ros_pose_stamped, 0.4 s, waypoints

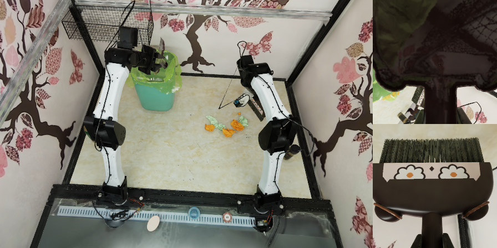R 454 -302 220, 30 -57 -77, 89 46 0, 21. L 495 155 346, 56 -59 -58, 57 -23 79, 29. Camera -177 28 983, 51 1 -86, 5 -100 2
right_pose: {position: {x: 0.4536, y: -0.3020, z: 0.2203}, orientation: {x: 0.490, y: 0.802, z: -0.176, w: 0.292}}
right_gripper: {position: 0.0215}
left_pose: {position: {x: 0.4948, y: 0.1551, z: 0.3463}, orientation: {x: 0.777, y: 0.434, z: 0.116, w: 0.442}}
left_gripper: {position: 0.0292}

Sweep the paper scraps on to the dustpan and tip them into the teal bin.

right_pose: {position: {x: 0.4535, y: -0.3020, z: 0.2200}, orientation: {x: 0.490, y: 0.803, z: -0.176, w: 0.292}}
right_gripper: {position: 0.0000}
left_pose: {position: {x: 0.4654, y: 0.1436, z: 0.3413}, orientation: {x: 0.872, y: 0.288, z: 0.196, w: 0.344}}
left_gripper: {position: 0.0000}
